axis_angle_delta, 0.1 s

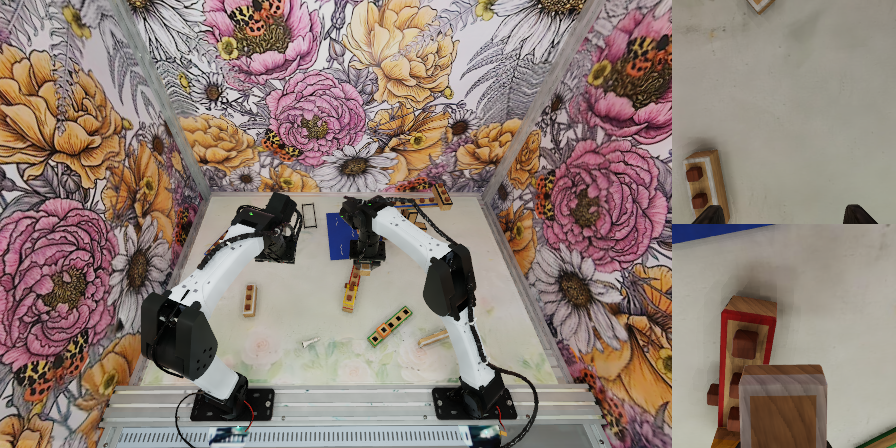R 350 -46 92, -5 -1 -100, -7 -100 1, 31. L 336 204 174, 34 3 -94, -5 -100 -5, 55. Camera -124 54 866, 64 -1 -77, -1 -100 1

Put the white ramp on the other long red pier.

right position: 0.7 2.2 -1.5; rotation: 0.10 -0.28 -0.96 11.6; gripper: 0.0
left position: 0.1 -0.2 -0.4; rotation: -0.34 0.91 -0.25 0.8; gripper: 5.5
